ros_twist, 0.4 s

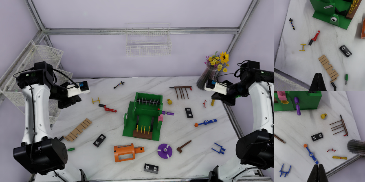R 342 -330 270, 37 34 -86, 91 -33 26, 0. L 327 318 289, 34 -39 -85, -93 -27 -24, 0. Camera -116 60 878, 64 -2 -77, -2 -100 0

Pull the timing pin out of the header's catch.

right_twist: {linear: {x: -0.018, y: 0.007, z: 0.014}, angular: {x: 0.02, y: 0.02, z: 0.06}}
right_gripper: {position: 0.000}
left_twist: {linear: {x: 0.003, y: 0.001, z: 0.000}, angular: {x: 0.00, y: -0.01, z: 0.01}}
left_gripper: {position: 0.000}
